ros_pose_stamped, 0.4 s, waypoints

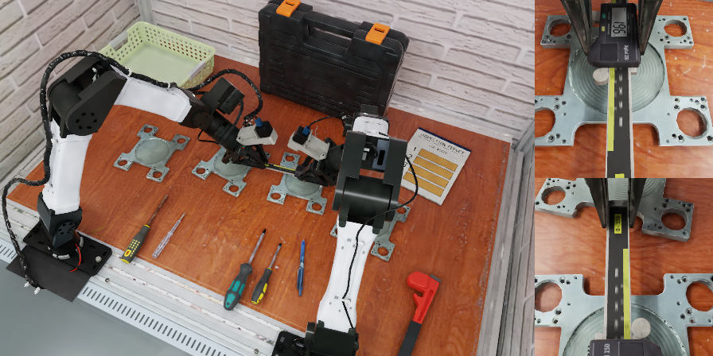R 388 -107 47, -10 70 -70, 99 13 -1, 37. L 371 -4 45, 9 -77 -64, -99 -12 1, 16. Camera -236 -295 882, 55 25 -80, 42 -91 0
right_pose: {position: {x: 0.3881, y: -0.1072, z: 0.0469}, orientation: {x: -0.611, y: -0.692, z: -0.252, w: 0.292}}
right_gripper: {position: 0.0368}
left_pose: {position: {x: 0.3714, y: -0.0036, z: 0.0448}, orientation: {x: 0.680, y: -0.596, z: 0.316, w: 0.287}}
left_gripper: {position: 0.0157}

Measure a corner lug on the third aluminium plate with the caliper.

right_pose: {position: {x: 0.3887, y: -0.1091, z: 0.0329}, orientation: {x: -0.608, y: -0.694, z: -0.254, w: 0.291}}
right_gripper: {position: 0.0207}
left_pose: {position: {x: 0.3725, y: -0.0028, z: 0.0319}, orientation: {x: 0.679, y: -0.597, z: 0.318, w: 0.283}}
left_gripper: {position: 0.0000}
